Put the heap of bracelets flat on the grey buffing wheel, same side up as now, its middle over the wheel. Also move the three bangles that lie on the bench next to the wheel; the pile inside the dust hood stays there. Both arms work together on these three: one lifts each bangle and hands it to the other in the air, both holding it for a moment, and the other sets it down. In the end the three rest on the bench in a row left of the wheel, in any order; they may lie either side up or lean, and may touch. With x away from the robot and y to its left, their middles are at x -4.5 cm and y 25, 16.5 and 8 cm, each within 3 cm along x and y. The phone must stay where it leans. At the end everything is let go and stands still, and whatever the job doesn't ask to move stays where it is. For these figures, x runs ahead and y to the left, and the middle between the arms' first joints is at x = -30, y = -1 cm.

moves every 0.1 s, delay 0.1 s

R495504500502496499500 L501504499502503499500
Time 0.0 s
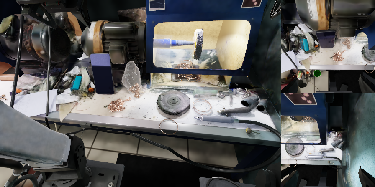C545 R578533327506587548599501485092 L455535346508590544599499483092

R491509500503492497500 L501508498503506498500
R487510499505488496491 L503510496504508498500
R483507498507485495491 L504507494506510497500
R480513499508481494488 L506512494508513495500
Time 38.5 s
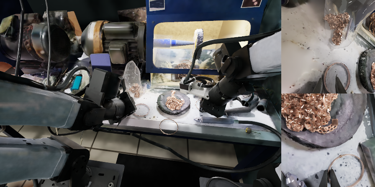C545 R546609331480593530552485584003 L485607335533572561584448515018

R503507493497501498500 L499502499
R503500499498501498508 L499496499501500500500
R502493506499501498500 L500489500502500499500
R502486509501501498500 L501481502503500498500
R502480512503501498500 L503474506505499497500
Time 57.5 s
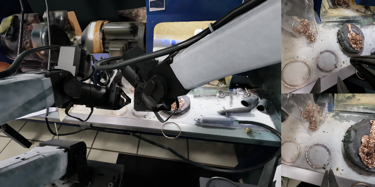C545 R501595330490582556599513500000 L483592330556570544581463455023

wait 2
R508507492497493496506
R516514485494486493506
R518515480494480491507
R518517476493477490506
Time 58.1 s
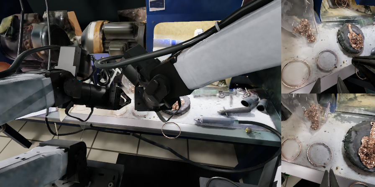C545 R503595329487583555599510508003 L483592330556570544581463455023

R515516476493476490505
R513514477493476490500
R514515476492476490500
R514515476492476490500
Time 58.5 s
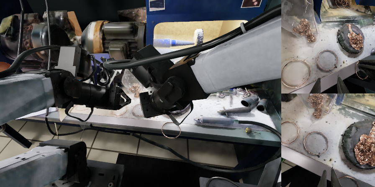C545 R505595324483585549596503529005 L483592330556570544581463455024

R513515476493475490506
R512515475493475491506
R513515475493475491505
R513515475492475491500
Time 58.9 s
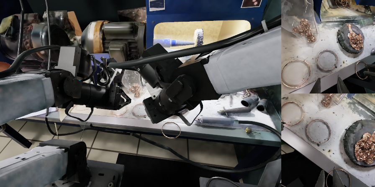C545 R507595320479588543587497549012 L483592330556570544581463455024

R513514475493475491500
R512514475493475492500
R512514474493475492506
R512514474492475492506
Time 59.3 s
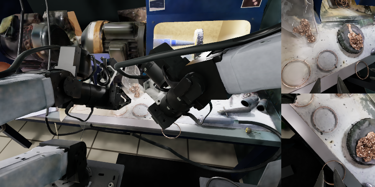C545 R510595315478590536574491566016 L483592330556570544581463455024

R512513475493475492505
R511512476493476493500
R510515477494476493500
R509518478494477493500
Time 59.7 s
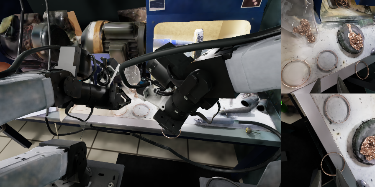C545 R511596311478593529557488581021 L483592330556570544581463455024

R509523481494481494500
R508525484494486495500
R507525486494490497500
R507525488494492497500
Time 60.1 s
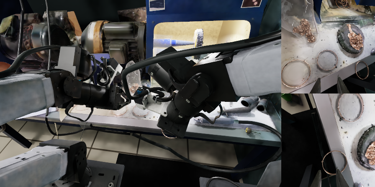C545 R512598309477593527544485588021 L483592330556570544581463455024

R508522487493495497500
R508522487493496498500
R507523488494498499500
R507525488494498499500
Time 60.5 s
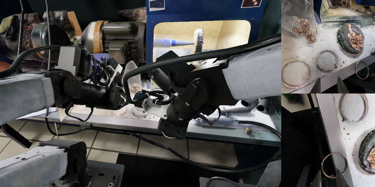C545 R512600309476593528542484590021 L483592330556570544581463455024

R508522487493498498500
R508519487493498497500
R507517487493498498500
R507516487493499498500
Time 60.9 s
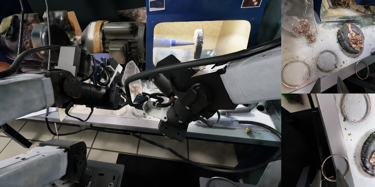C545 R512602309476593528541484590021 L483592330556570544581463455024

R507516488493499498500
R507516488493499498500
R506513490494499499500
R503507493497499500500
R501503497
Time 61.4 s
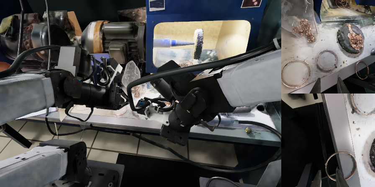C545 R514606306478595522540488591021 L483592330556570544581463455024

hold
hold
hold
hold
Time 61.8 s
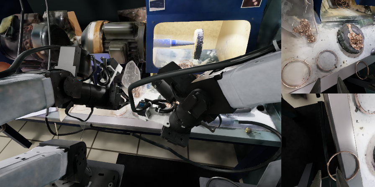C545 R513606306477595522540489591021 L483592330556570544581463455024

R502503501
R503506501
R503509501
R503510500
R502506500
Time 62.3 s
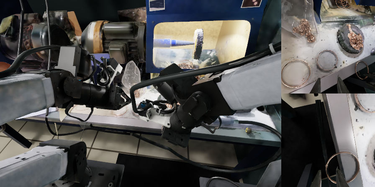C545 R514608307477595523540488591021 L483592330556570544581463455024

R502506499
R500506500
R501507499
R501507499
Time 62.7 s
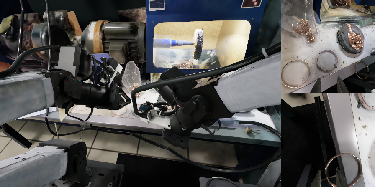C545 R514610307477595522540488591021 L483592330556570544581463455024

R501506499
R501505499
R501503499
hold
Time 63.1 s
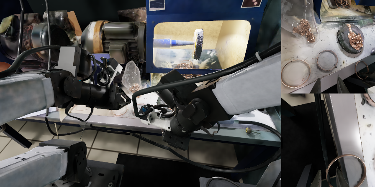C545 R515611307477595522540488591021 L483592330556570544581463455024

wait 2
R500500500500500500495
R500500500500500500495
R500500500500500500495
R500500500500500500495
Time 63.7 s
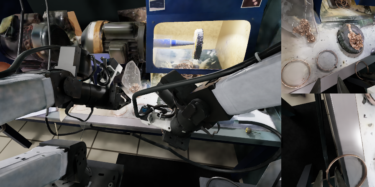C545 R515612307477595522540488591015 L483592330556570544581463455024

R500500500500500500495
R500500500500500500495
R500500500500500500495
R500500500500500500495
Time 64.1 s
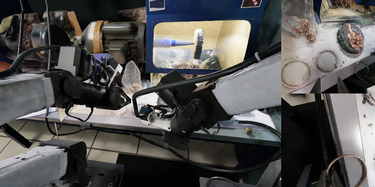C545 R515612307477595522540488591006 L483592330556570544581463455024

R500500500500500500495
R500500500500500500495
hold
R500500500500500500508
R497491504501500501500
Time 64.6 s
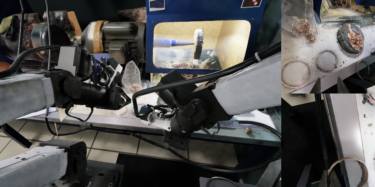C545 R515612307477595522540488591005 L483592330556570544581463455024

R494483507502500502500
R493478508503500502500
R490473511505500504500
R489469512505500504500
